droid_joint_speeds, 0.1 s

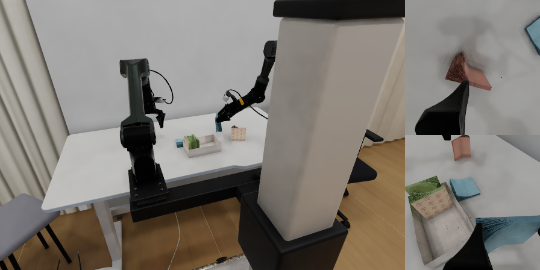R joints 5 132 -59 -72 -48 22, 410 -106 129, 36 74 -57, 89 -45 -1, 67. L joints -8 138 -106 -6 59 40, 470 229 116, -2 -10 -100, -70 -71 8, 99. Camera -637 305 638, 84 -26 -48, -30 -95 -2

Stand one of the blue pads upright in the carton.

[0.05, 0.06, -0.01, -0.18, -0.19, -0.07, 0.72, 0.04, 0.02, -0.01, 0.04, -0.06, 0.28, 0.00]
